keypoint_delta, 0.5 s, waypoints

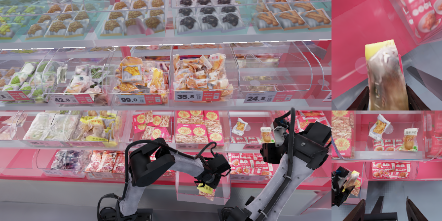R 355 588 395, 4 77 64, 100 0 -6, 55. L 163 847 429, 25 90 35, 82 0 -58, 49. Camera 750, -4 67 74, 100 6 0

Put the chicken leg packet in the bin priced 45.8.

R500500500 L403371453487506494505498501
